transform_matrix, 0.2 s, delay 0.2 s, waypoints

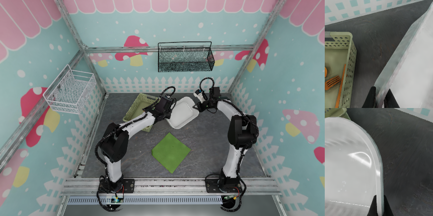R 490 -193 116, 41 57 -71, 65 -73 -22, 5. L 432 16 149, 68 -25 -69, -34 -94 0, 12. Camera -123 44 884, 62 0 -79, 0 -100 0
right matrix: 0.642 0.647 0.411 0.490 0.370 -0.731 0.573 -0.193 0.672 -0.216 -0.709 0.116; gripper: 0.005
left matrix: 0.650 -0.343 0.678 0.432 -0.240 -0.939 -0.245 0.016 0.721 -0.003 -0.693 0.149; gripper: 0.012

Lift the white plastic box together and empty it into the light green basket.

right matrix: 0.778 0.584 0.232 0.475 0.453 -0.777 0.438 -0.223 0.436 -0.236 -0.868 0.081; gripper: 0.000
left matrix: 0.793 -0.325 0.515 0.427 -0.152 -0.925 -0.349 -0.009 0.590 0.199 -0.783 0.094; gripper: 0.000
